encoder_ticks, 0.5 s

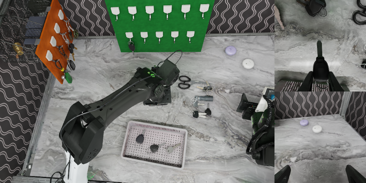R joints -2 90 14 57 6 5, 364 -343 88, 93 -16 -33, -18 -98 -4, 90. L joints -41 118 97 -56 -4 -43, 350 26 85, 21 -6 -97, 6 -100 7, 25. Camera -3 -1 868, 44 13 -89, 7 -99 -11
2022,3070,2207,2695,2119,2102,90,1577,3396,3150,1413,2000,1555,25

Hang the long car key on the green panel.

2022,3070,2207,2695,2119,2102,90,1600,3331,3154,1489,1906,2033,21
